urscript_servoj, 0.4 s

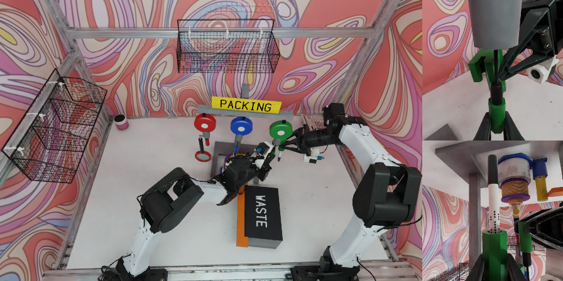R joints -6 104 88 -56 -53 113, 402 -212 206, 26 78 -57, -94 34 3, 23. L joints -51 123 69 51 2 0, 373 -165 172, 60 -80 -6, -80 -60 0, 13. Camera -114 67 872, 63 -1 -78, -2 -100 0
servoj([-0.1073, 1.8195, 1.5352, -0.9828, -0.9271, 1.9730]) # right
rq_move(194) # right
servoj([-0.8950, 2.1524, 1.2054, 0.8897, 0.0388, 0.0047]) # left
rq_move(220) # left

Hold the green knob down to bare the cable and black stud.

servoj([-0.1072, 1.8186, 1.5335, -0.9828, -0.9271, 1.9730]) # right
rq_move(255) # right
servoj([-0.8942, 2.1581, 1.2062, 0.8668, 0.0395, 0.0047]) # left
rq_move(255) # left
